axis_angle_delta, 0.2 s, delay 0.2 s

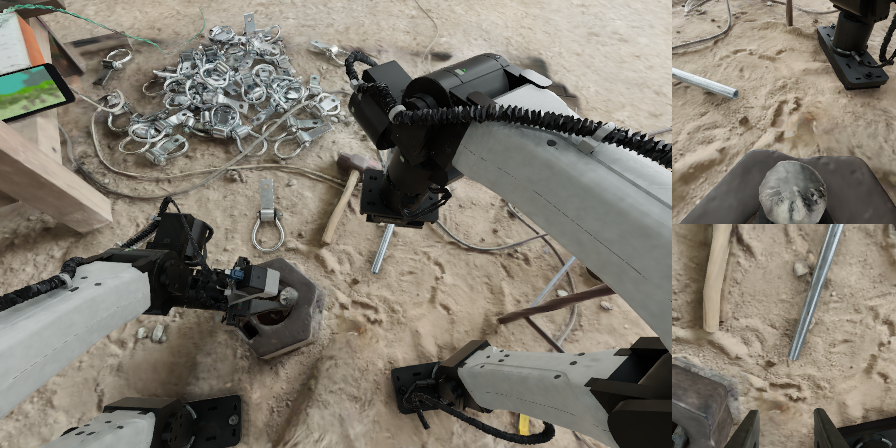R 254 -135 185, 12 -4 -99, -26 -97 1, 32. L 164 43 101, -14 -91 -40, -99 16 0, 19. Camera 57 0 570, 45 -12 -89, -14 -99 6

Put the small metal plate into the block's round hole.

right rotation: 0.42 -0.86 0.28 0.1; gripper: 3.2
left position: -0.1 0.2 -0.2; rotation: 0.78 0.53 0.33 1.0; gripper: 4.6
